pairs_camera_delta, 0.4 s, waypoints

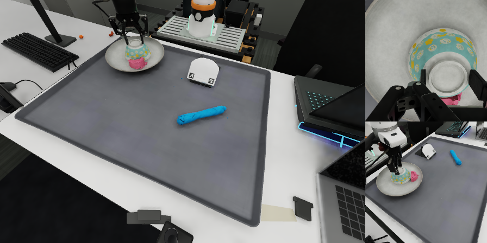R -202 -338 615, -1 52 86, 99 -9 7, 61. Camera 416, 2 -56 -83

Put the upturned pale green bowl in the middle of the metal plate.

position x=-4 y=-2 z=+3 rotation rx=+0.6 ry=-0.4 rz=+1.0 grip=-16
